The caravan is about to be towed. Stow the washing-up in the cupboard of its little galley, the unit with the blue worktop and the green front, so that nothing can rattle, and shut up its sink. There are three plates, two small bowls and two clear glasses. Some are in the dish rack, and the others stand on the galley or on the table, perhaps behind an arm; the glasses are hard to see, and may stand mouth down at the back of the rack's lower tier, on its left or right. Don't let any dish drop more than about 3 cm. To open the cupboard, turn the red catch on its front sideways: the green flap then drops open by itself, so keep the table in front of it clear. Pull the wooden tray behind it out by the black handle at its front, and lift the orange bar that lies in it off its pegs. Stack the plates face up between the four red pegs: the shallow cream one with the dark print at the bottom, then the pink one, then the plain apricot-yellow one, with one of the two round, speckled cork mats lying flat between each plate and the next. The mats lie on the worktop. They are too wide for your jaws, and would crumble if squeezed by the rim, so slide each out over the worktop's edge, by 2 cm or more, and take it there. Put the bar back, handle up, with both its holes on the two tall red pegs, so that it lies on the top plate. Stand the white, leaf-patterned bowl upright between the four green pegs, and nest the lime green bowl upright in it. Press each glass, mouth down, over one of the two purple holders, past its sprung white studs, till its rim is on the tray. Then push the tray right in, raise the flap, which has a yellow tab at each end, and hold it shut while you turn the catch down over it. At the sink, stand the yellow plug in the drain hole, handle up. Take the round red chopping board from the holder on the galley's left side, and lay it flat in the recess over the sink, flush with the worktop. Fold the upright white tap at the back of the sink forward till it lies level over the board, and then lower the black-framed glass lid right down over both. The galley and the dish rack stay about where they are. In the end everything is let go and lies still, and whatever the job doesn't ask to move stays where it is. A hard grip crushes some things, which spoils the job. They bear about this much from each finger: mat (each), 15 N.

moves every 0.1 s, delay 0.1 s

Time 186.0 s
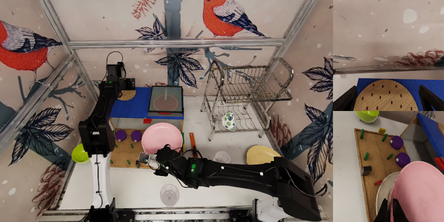C550 R482665317438559552529456585006 L436649426501557582600500498089

R496511500
R497507499
R498503499
hold
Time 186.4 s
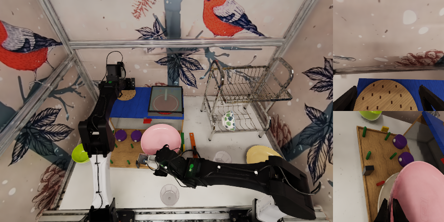C550 R481668317438560550527456586006 L436648426501557582600500498089

hold
L500502500
L500502500
L500502500
R501504504
R502507507
R502510510
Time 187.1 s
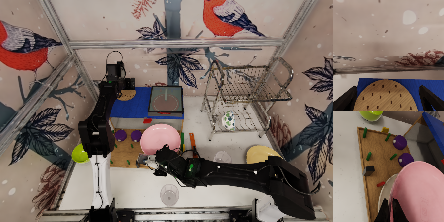C550 R481668317437560550527456586006 L436648426501557582600500498089

R502511511
R500511508
R499511506501500500495
R498512503
